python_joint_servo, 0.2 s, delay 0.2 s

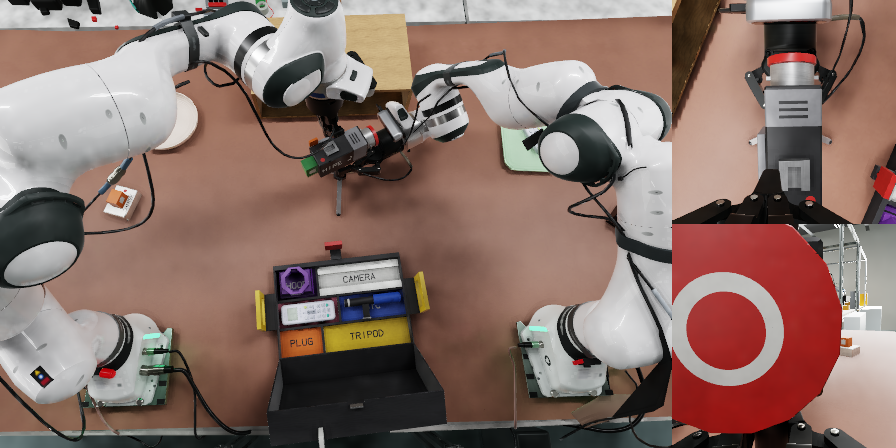R joints 17 53 13 -96 81 101 -147, 427 2 110, -45 89 -6, 89 45 0, 27. L joints -46 19 -4 -96 1 118 14, 435 28 265, 2 -4 -100, -90 -43 0, 0. Camera -57 17 1048, 33 0 -94, -2 -100 0
right.servo_j([0.292, 0.931, 0.220, -1.667, 1.413, 1.755, -2.570])
right.gripper.move(0.027)
left.servo_j([-0.808, 0.335, -0.070, -1.682, 0.021, 2.053, 0.237])
left.gripper.move(0.000)

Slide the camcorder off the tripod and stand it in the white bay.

right.gripper.move(0.000)
left.servo_j([-0.820, 0.317, -0.077, -1.707, 0.021, 2.083, 0.212])
